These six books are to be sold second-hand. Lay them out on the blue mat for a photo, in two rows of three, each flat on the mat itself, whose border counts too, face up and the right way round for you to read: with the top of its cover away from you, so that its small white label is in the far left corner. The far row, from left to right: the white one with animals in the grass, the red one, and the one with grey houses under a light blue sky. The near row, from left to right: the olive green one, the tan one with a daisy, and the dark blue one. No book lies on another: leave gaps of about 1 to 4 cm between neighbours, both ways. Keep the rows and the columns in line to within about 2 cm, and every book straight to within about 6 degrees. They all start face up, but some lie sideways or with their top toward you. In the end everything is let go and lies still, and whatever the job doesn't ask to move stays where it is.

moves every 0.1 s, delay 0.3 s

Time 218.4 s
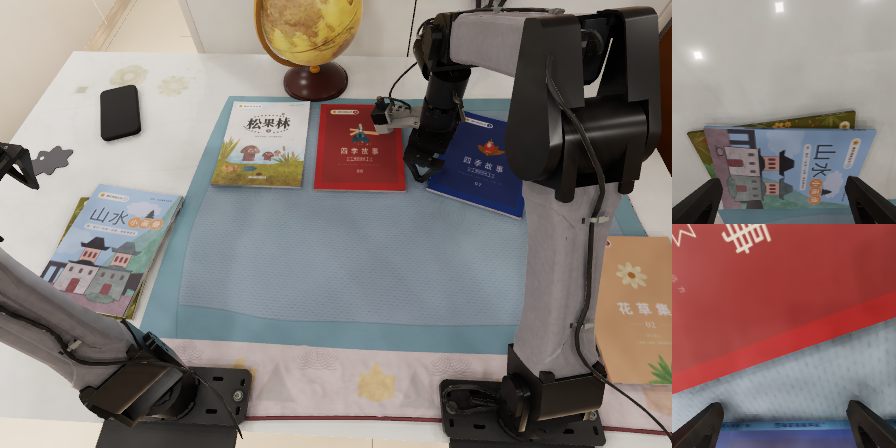C559 R540635367500600499543501590092 L376612328501600502517498599091

R515498494
R517498493
R521498490499501498500
R525498488499500497500
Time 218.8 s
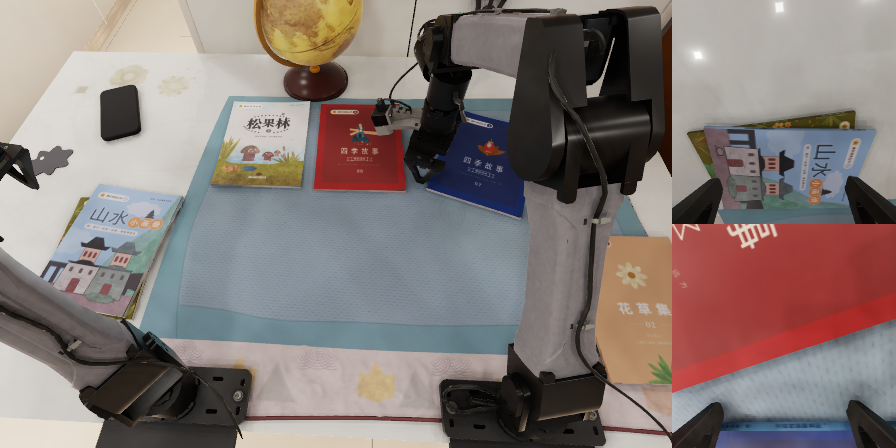C559 R540635367499600500541500591092 L376612328501600502517498599091

R528498486498499496500
R531498484498498496500
R532498483498498495500
R534498482498498495500
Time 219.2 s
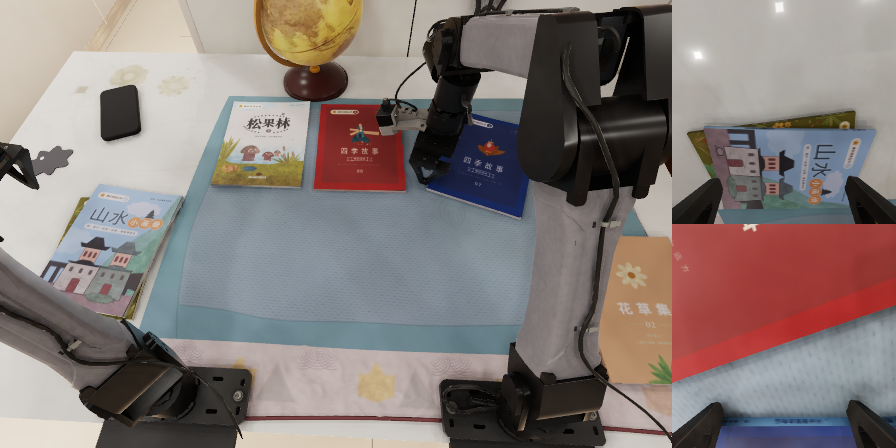C559 R543635366496600502540500592092 L376612328501600502517498599091

R535498482498497494500
R536498481498497494500
R537498481498496494500
R538498480497496493500
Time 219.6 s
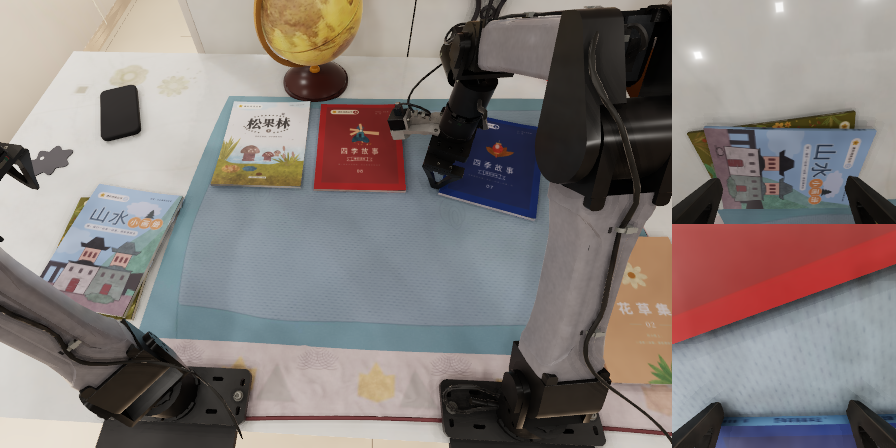C559 R548635363495600502537500593092 L376612328501600502517498599091

R538498480498495493500
R500500500500500500500
R500500500
R498500503
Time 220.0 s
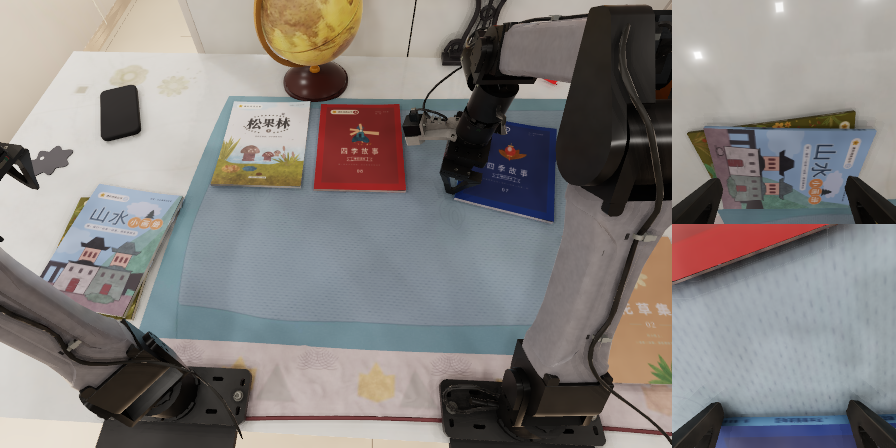C559 R552635361494600502534500594092 L376612328501600502517498599091

R501500503
R498496503
R496492503
R495485503
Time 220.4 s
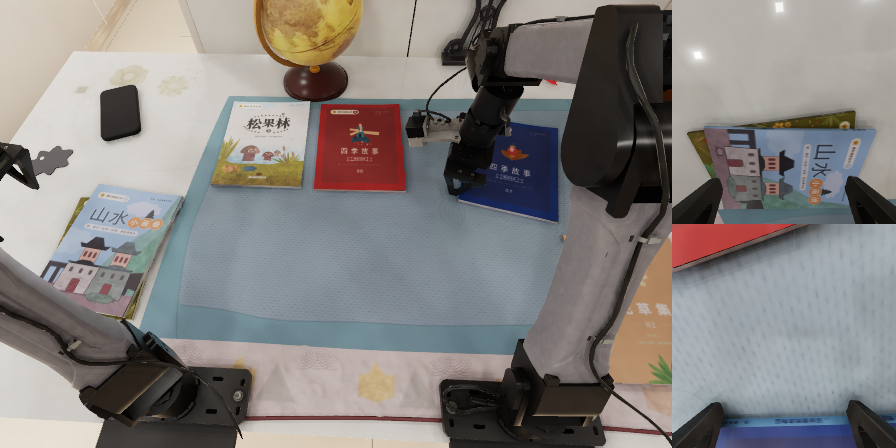C559 R553635360493600502534500594092 L376612328501600502517498599091

R494478502
R496475500
R498475497
R499477495498502498500
R499479495499502497500
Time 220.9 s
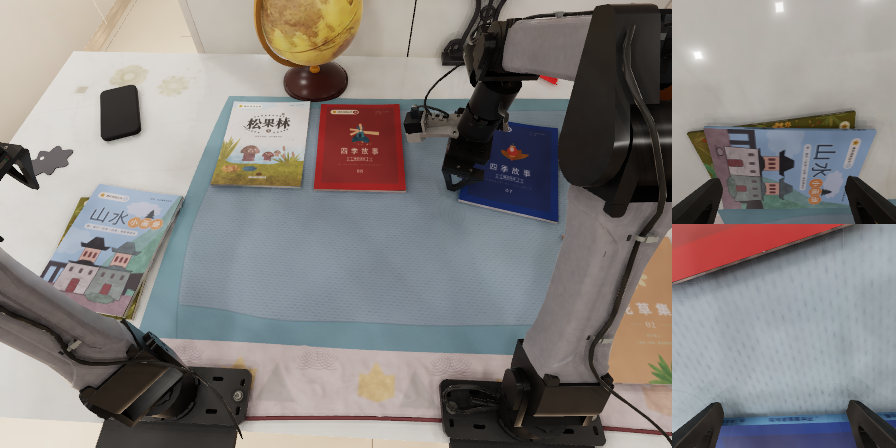C559 R552633363493600504533498594092 L376612328501600502517498599091

R499481496500502495500
R501483498501502493500
R502486499500503493500
R504489500499503492500
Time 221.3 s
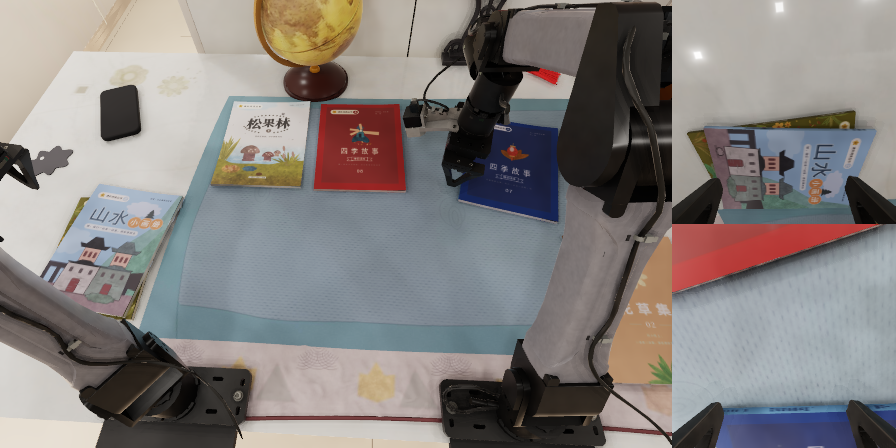C559 R551631362493600503533500595092 L376612328501600502517498599091

R505494500498503493500
R505500499497503494500
R504505497496503496500
R504506496497502496500
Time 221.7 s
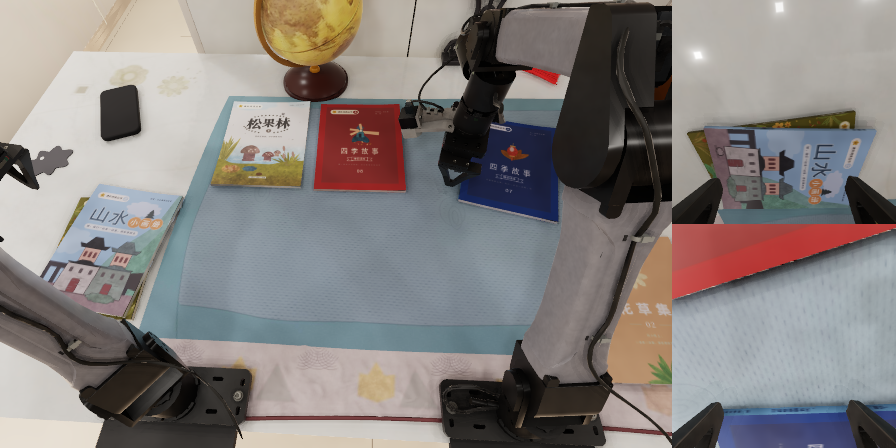C559 R551630363497600503532498595092 L376612328501600502517498599091

R504502498498502496500
R504500498499502497500
R503500498499502497500
R503499499500502497500
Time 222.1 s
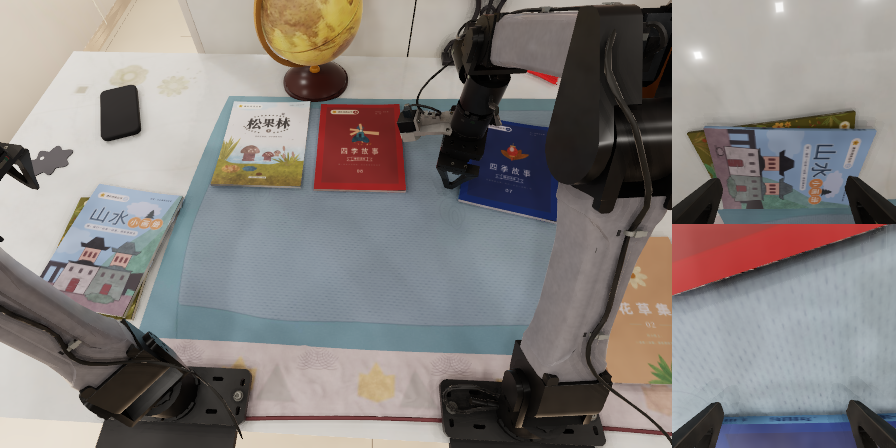C559 R551633362498600501533500595092 L376612328501600502517498599091

R503499499500502497500
R503499499500502497500
R503499499500502497500
R503499499500502497500
R502499499
R501499499
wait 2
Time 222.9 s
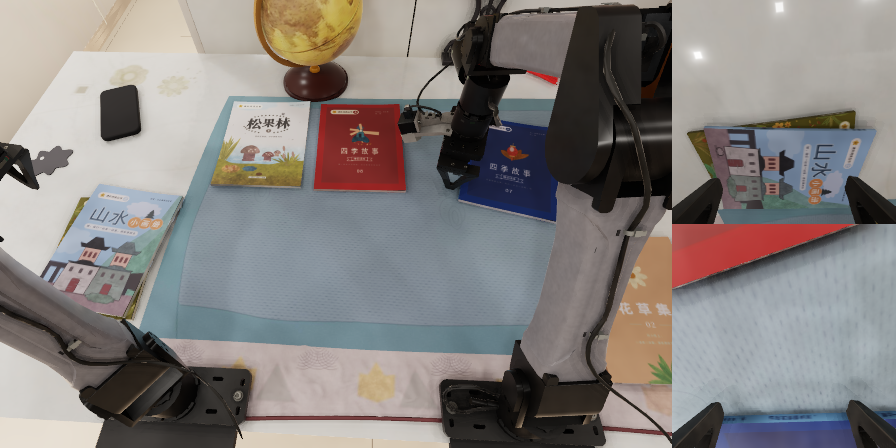C559 R552634362501600500534500594092 L376612328501600502517498599091

hold
hold
hold
hold
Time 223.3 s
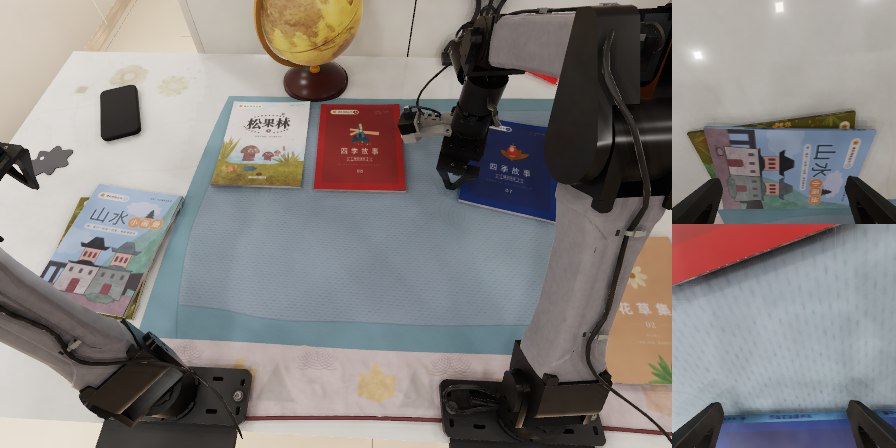C559 R552634362502600500535500594092 L376612328501600502517498599091

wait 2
R500501499
R500504499
R500503500
R499501503
R499500505
R499500505
R500500504
R500500504
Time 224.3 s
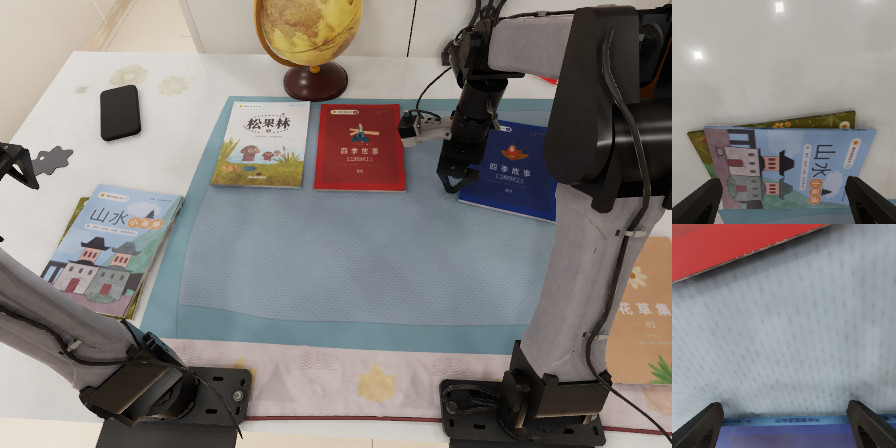C559 R552635361502600499535501594092 L376612328501600502517498599091

R500500504
R500500503
hold
hold
R502500499
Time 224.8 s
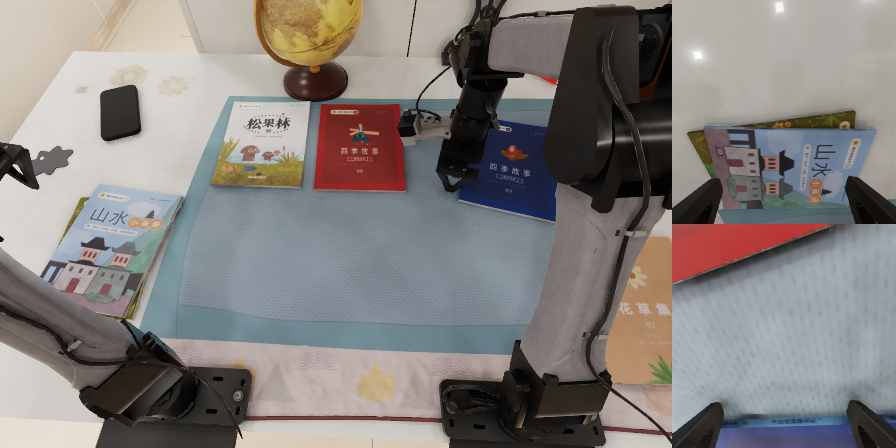C559 R552635362502600500535499594092 L376612328501600502517498599091

R504499498501500501500
R506500497
R509498496
R509497496
R512497495
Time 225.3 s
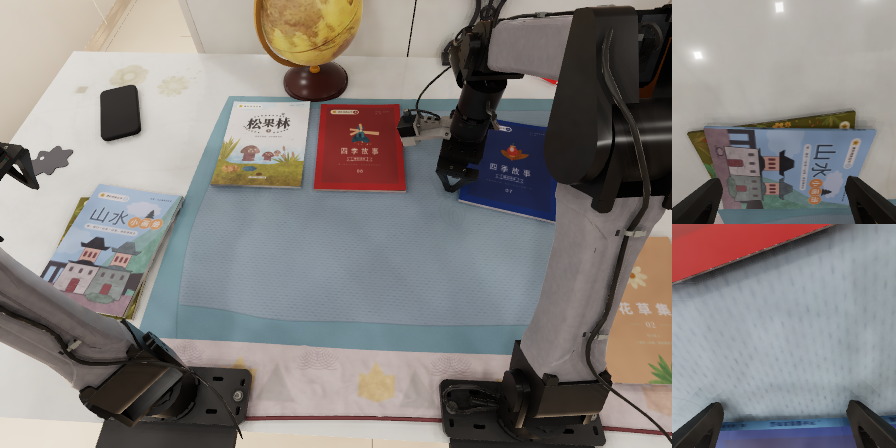C559 R552635362502600500535499594092 L376612328501600502517498599091

R515497493501499500500
R517497493
R520498491500498499500
R522498491500497499500
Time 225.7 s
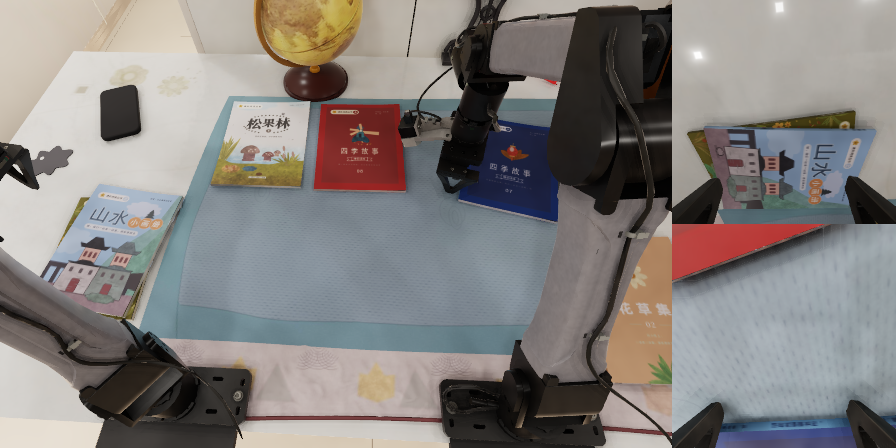C559 R553635361500600501535498594092 L376612328501600502517498599091

R525498489500496499500
R528498488499497499500
R529498487499496498500
R528498488499496498500
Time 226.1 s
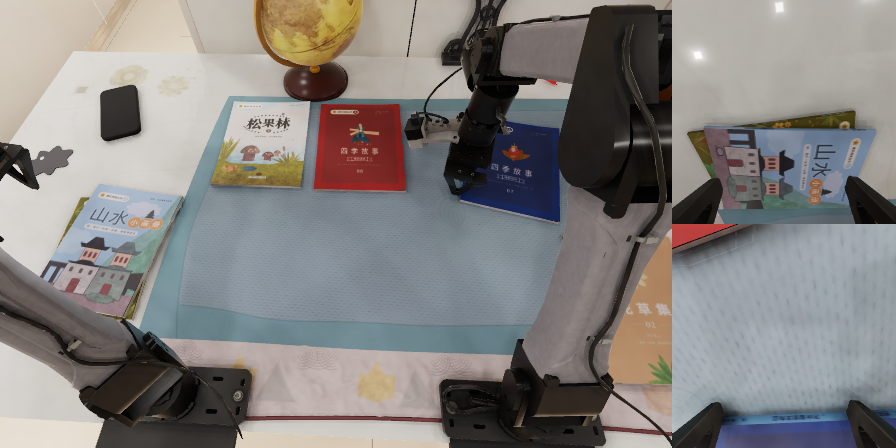C559 R555635360499600503533498594092 L376612328501600502517498599091

R527498487499495497500
R528498487498495497500
R528498487498495497500
R529498486498495497500
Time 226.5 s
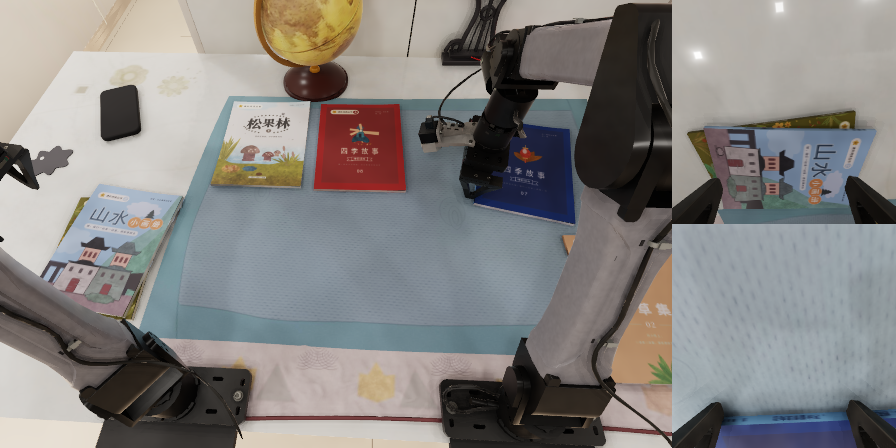C559 R561635358498600503531498595092 L376612328501600502517498599091

R529498485498495497500
R529498485498495497500
R529498485498495497500
R528498485498494497500
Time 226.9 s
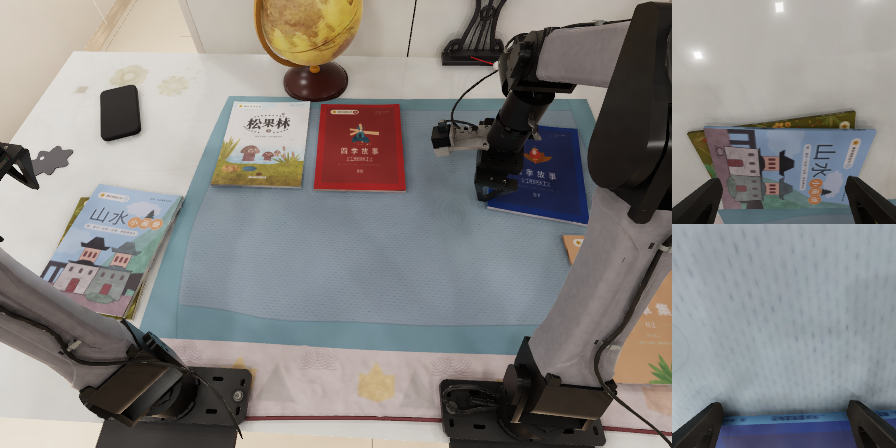C559 R566635356498600502527498596092 L376612328501600502517498599091

R528498485498494497500
R527497486498494497500
R522497487498495497500
R520497488499495497500
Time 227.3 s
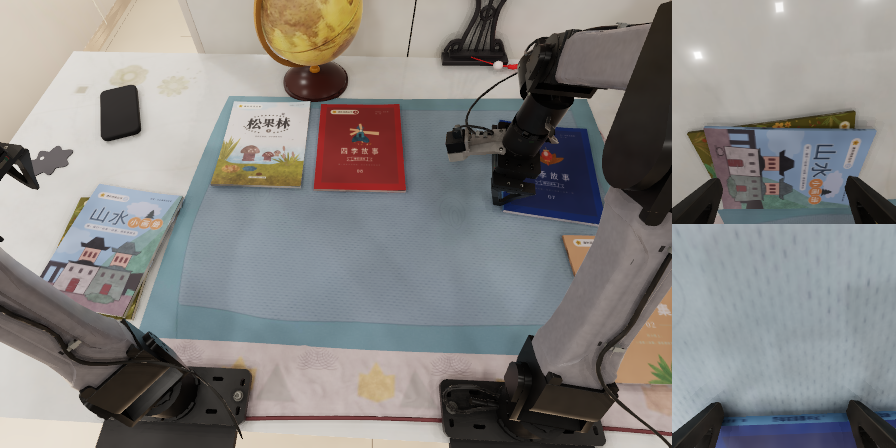C559 R572635354498600502523499597092 L376612328501600502517498599091

R519497488499495497500
R519497489499496497500
R519497490499496498500
R519497490498497498500
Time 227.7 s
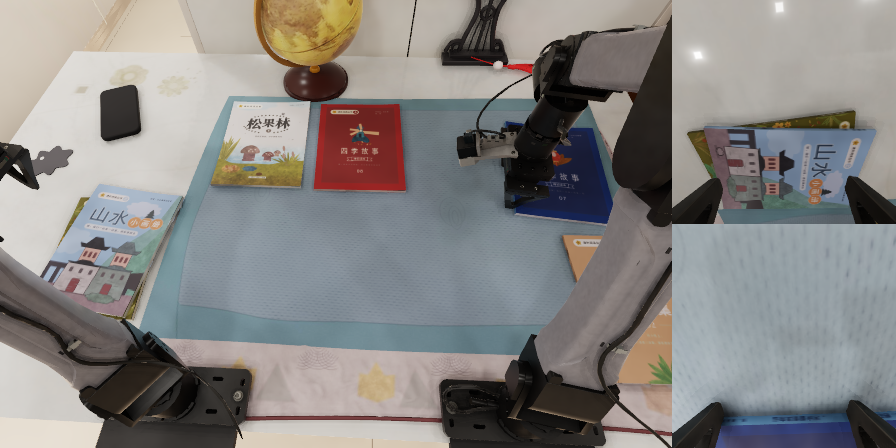C559 R576635352498600502519499598092 L376612328501600502517498599091

R519497490498497498500
R515497491498497498500
R511497492498498498500
R508497493
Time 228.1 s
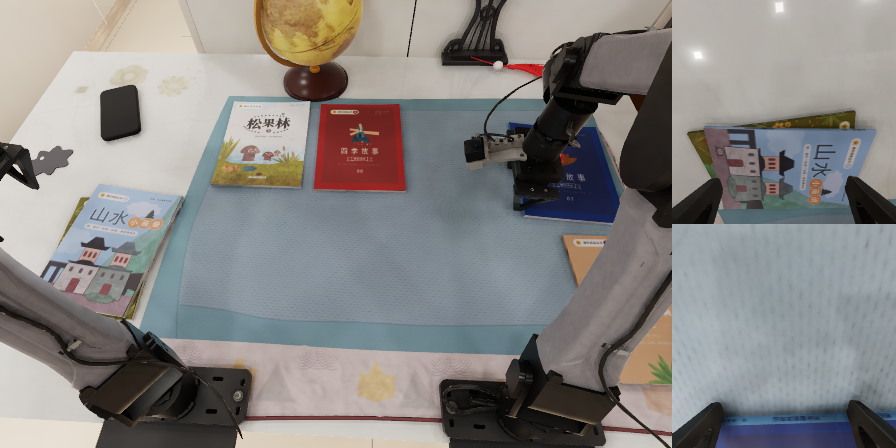C559 R579635351499600501516499599092 L376612328501600502517498599091

R508497493
R508497493
R507497493
R506497493
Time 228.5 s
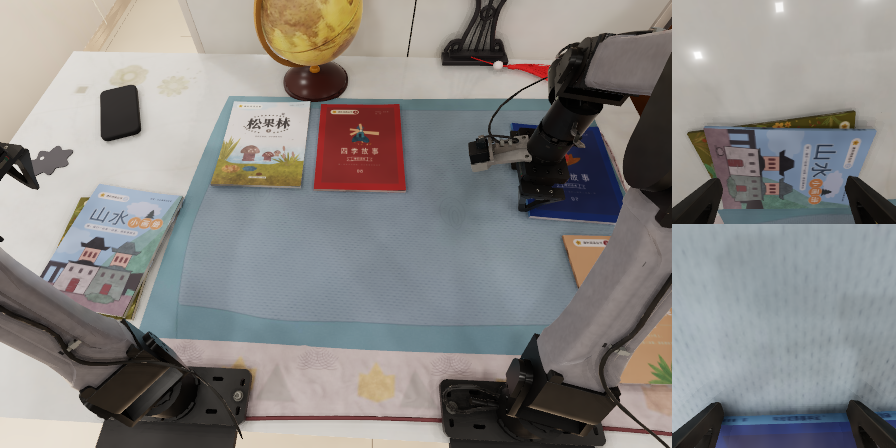C559 R580635351499600501515499599092 L376612328501600502517498599091

R504497494
R502497494
R501497495
R500497495
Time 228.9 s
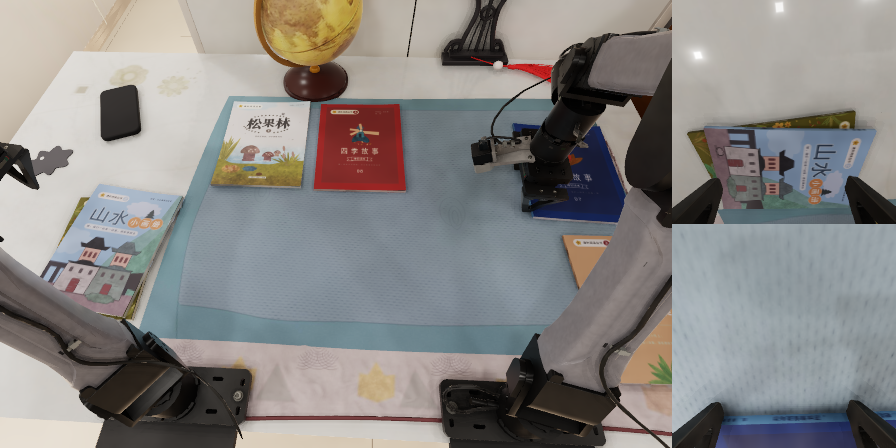C559 R582635350500600501513499599092 L376612328501600502517498599091

R499497496
R499498498
R498498499
R498499501
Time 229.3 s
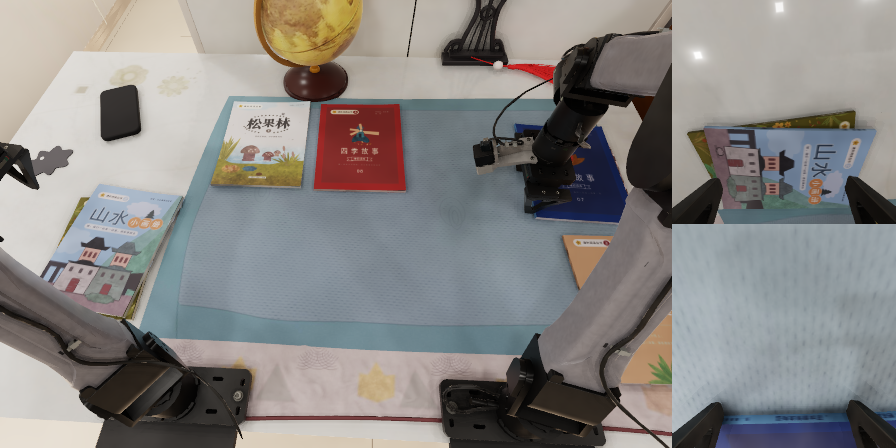C559 R582635349501600500514500599092 L376612328501600502517498599091

R498499501
R499500502
hold
hold
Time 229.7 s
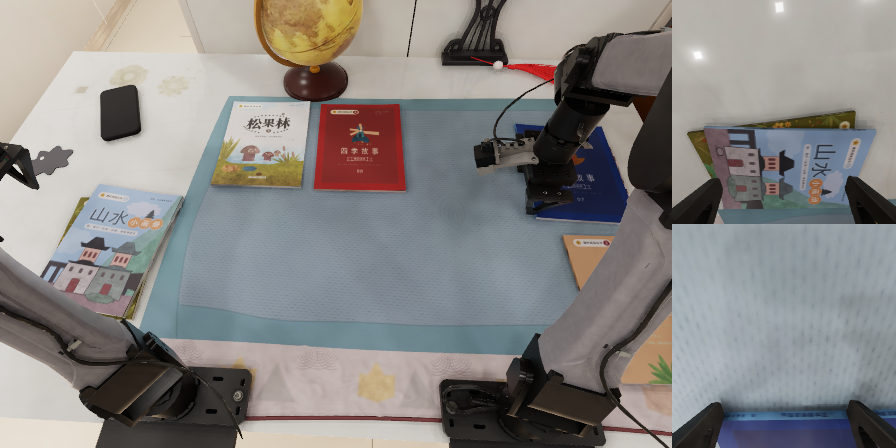C559 R582635349501600499514501599092 L376612328501600502517498599091

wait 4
R497494502 L499503500
R495488502 L499507500501500501500
R492473499501502500500 L497522500503501504500
R490459498502504500500 L494536501505502507500
R482453488502514500500 L490538503503502505500
R473455477501522501500 L483533508502503504500
R459472457499535502500 L482524511501503503500
R451489440497545503500 L488527506498503500500
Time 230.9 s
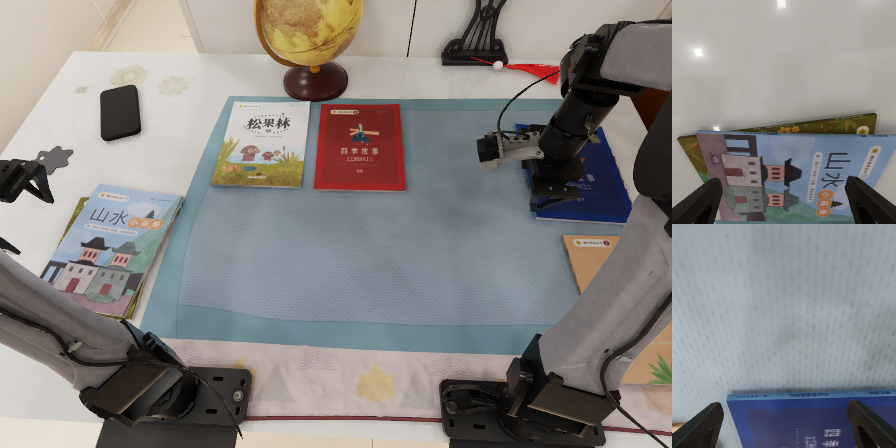C559 R582628347501600500517500599092 L378620326502600501517499599091

R445501430496554504500 L492525504498502499500
R445502433498560503500 L493521503
R446501436499564502500 L494518502
R447500437500566502500 L496518501
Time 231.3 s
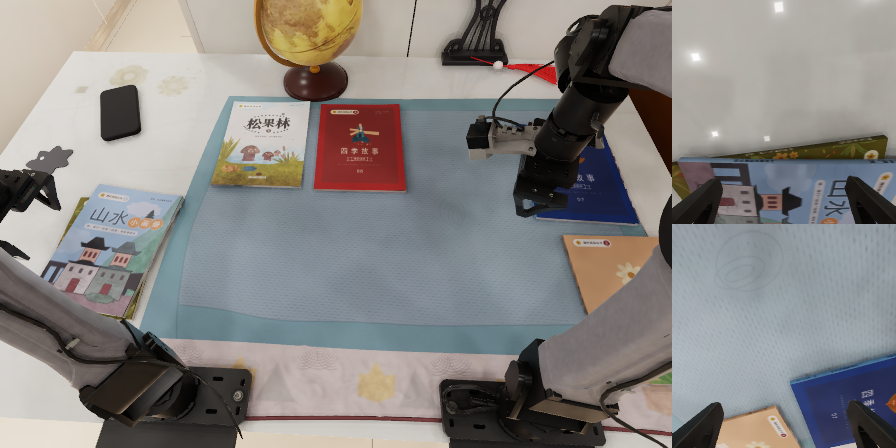C559 R567618331501600501551499586092 L375627328501600502518498598091

R448496435499568502500 L498518499
R448492433498569502500 L498517499498502499500
R450490434497569502500 L499515499498502499500
R451490431496569502500 L499514499498502499500
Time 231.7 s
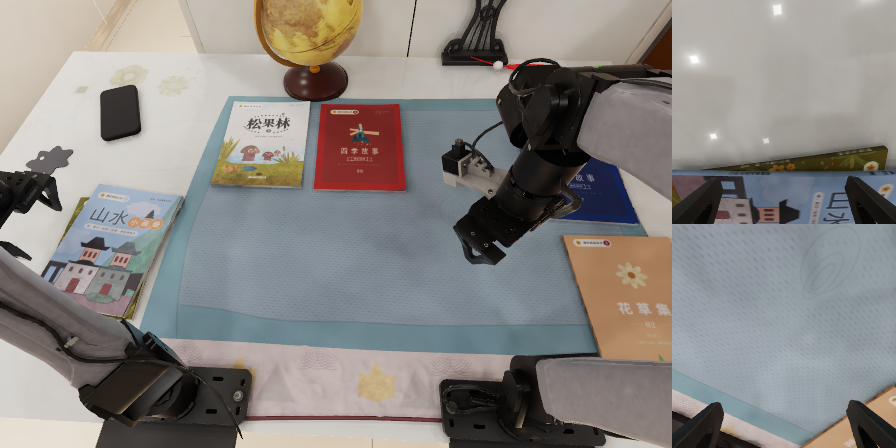C559 R549617310501600502588498547092 L374628329499600503518497598092

R459492438495563502500 L499514498497502499500
R466493445495557501500 L499514498497502499500
R478496460495546500500 L500512498
R489499475496535500500 L499506498
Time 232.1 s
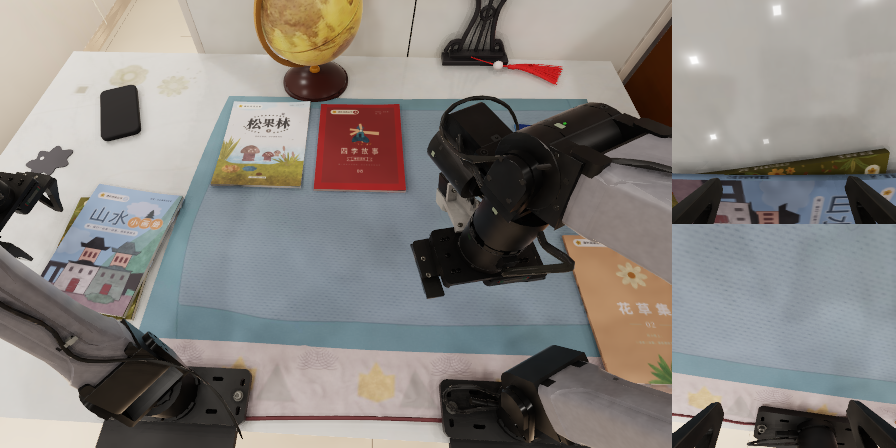C559 R535613294499600503600501503092 L374629329499600503518497598092

R497501490497524499500 L499501499
R499501496498514499500
R499501497498507499500
R499501497498504499500
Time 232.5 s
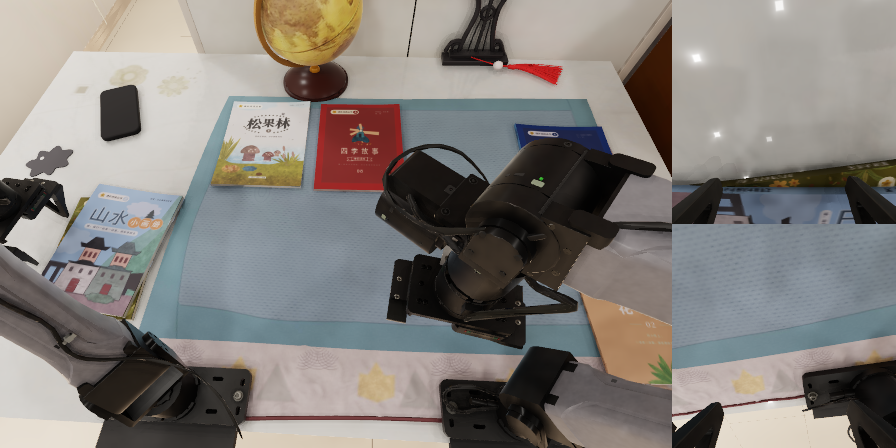C559 R529611284499600501595501469092 L374632328500600501520499598092

R498501498
R498501498
R499501499
hold
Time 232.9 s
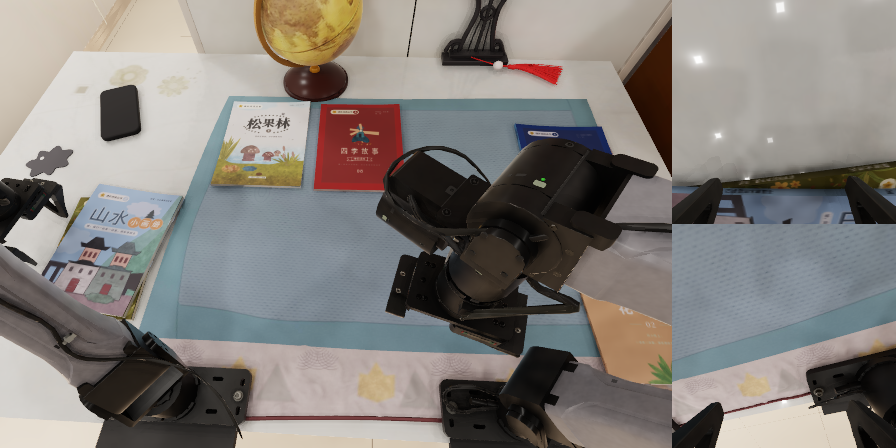C559 R529611284499600501593501463092 L374632328500600500520500598092

hold
hold
hold
hold
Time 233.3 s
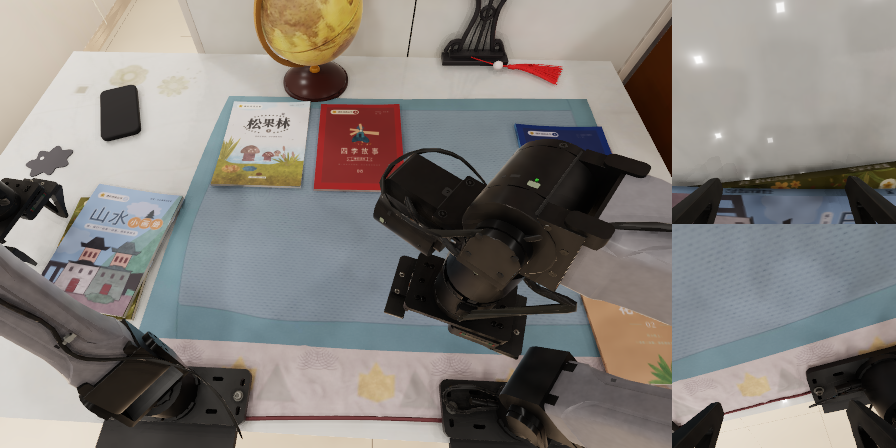C559 R529612284500600500593500462092 L374632328500600500520500598092

hold
L500502500
L500505500
L500505500
L500505500
L500504500
L500504500
L501504500
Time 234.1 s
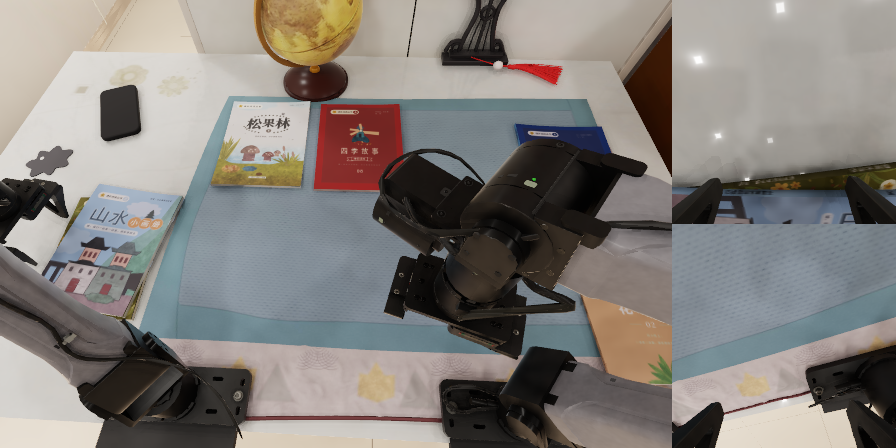C559 R529612284500600499593500462092 L374632328500600501520499598092

L501504500
L501503500
L500502500
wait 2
L502500500501500500500
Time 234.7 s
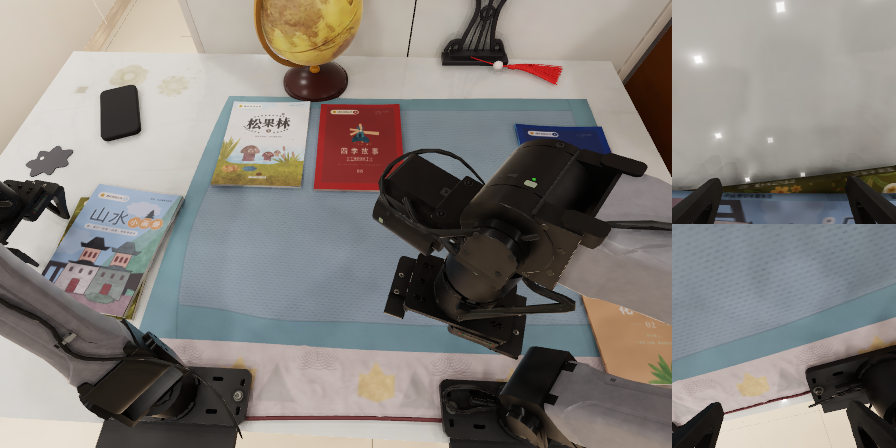C559 R529612284500600499593500462092 L374633328500600500520500598092

L505500499502500501500
L507500499
L507496500503499502500
L508496499
